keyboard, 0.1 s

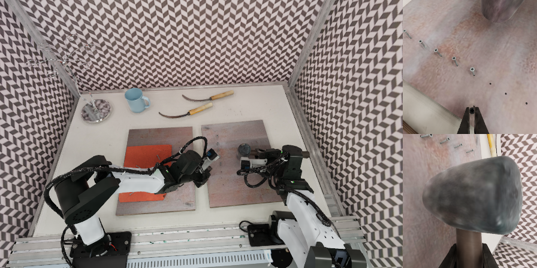R 215 739 388, -31 54 78, 3 -82 58, 24. L 23 793 346, 61 66 44, 58 1 -82, 5. Camera 847, -1 84 54, 100 1 0

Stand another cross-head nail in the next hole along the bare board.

R> x24 L> d3 f5 s4 e1 x5
